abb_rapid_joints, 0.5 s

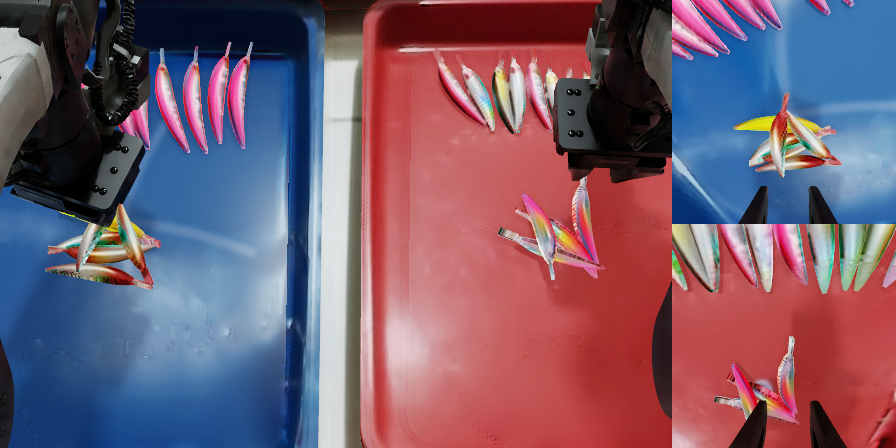R joints 0 138 126 -76 0 4, 477 -228 64, 4 1 -100, -6 -100 -1, 30. L joints -4 126 110 -72 0 17, 433 201 79, 2 -1 -100, -36 -93 0, 28. Camera 10 3 859, 46 -1 -89, -1 -100 0
T_ROB_R: MoveAbsJ [0.3,138.0,126.3,-76.2,-0.4,3.8], vmax, fine, tool0;
T_ROB_R: g_MoveTo 29.6;
T_ROB_L: MoveAbsJ [-3.7,126.3,110.1,-72.4,0.4,17.2], vmax, fine, tool0;
T_ROB_L: g_MoveTo 28.1;

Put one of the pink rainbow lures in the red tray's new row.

T_ROB_R: MoveAbsJ [0.6,138.9,126.0,-77.8,-0.1,4.2], vmax, fine, tool0;
T_ROB_R: g_MoveTo 28.4;
T_ROB_L: MoveAbsJ [-3.4,127.3,110.2,-73.6,0.2,18.2], vmax, fine, tool0;
T_ROB_L: g_MoveTo 27.9;
